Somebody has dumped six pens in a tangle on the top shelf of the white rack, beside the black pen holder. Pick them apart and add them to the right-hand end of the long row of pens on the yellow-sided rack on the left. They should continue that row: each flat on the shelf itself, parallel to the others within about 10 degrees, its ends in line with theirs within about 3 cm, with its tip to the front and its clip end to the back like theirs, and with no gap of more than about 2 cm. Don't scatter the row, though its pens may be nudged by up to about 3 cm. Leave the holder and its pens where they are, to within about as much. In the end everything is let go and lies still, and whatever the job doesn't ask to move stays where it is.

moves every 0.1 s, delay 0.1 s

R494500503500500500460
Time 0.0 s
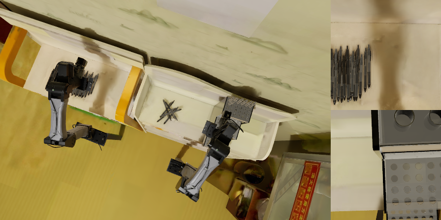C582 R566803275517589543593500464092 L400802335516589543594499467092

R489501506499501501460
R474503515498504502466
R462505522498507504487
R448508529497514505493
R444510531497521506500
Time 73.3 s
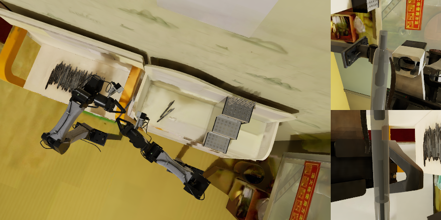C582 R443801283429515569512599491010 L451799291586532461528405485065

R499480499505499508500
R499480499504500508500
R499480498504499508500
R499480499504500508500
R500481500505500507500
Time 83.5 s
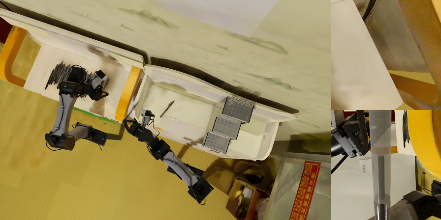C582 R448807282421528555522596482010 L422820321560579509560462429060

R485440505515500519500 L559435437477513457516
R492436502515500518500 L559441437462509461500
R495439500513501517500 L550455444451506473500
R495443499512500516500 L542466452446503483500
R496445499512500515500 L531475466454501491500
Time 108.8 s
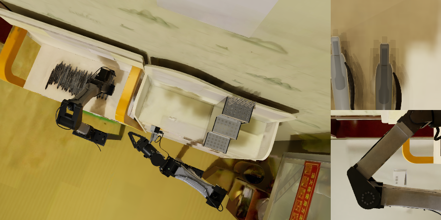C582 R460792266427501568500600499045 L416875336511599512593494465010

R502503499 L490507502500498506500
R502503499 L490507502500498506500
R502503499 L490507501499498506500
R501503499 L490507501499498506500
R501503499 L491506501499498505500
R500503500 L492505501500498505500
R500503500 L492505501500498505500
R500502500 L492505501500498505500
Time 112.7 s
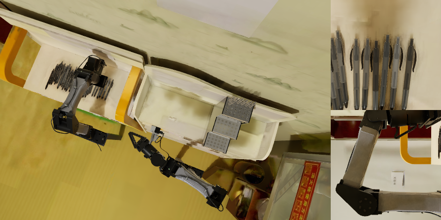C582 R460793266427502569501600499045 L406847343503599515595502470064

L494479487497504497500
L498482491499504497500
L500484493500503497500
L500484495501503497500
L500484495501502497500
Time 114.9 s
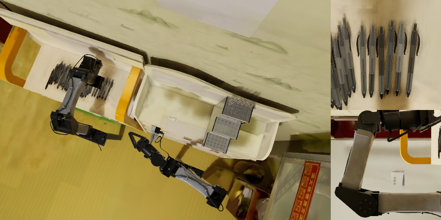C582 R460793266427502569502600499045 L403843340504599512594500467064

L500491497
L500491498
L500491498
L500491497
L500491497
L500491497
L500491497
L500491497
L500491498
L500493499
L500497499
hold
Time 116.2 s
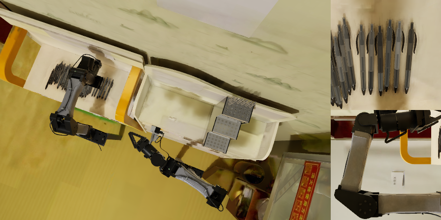C582 R460793266427502569502600499045 L403840340505599512594499466064

done
